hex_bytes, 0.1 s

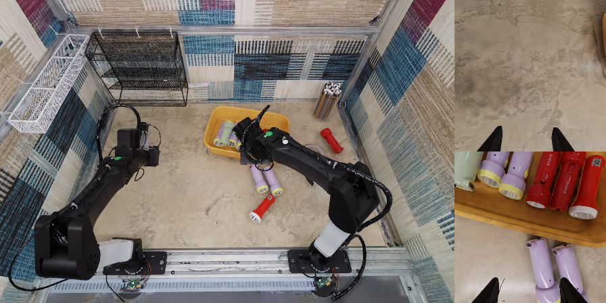R 90 751 490, 0 88 47, 100 -2 2, 56. L -286 752 511, 6 71 70, 100 0 -8, 47. Camera 892, -1 83 56, 100 1 0

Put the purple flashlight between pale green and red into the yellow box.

72084882B81E7F079B65880080080080080080080D
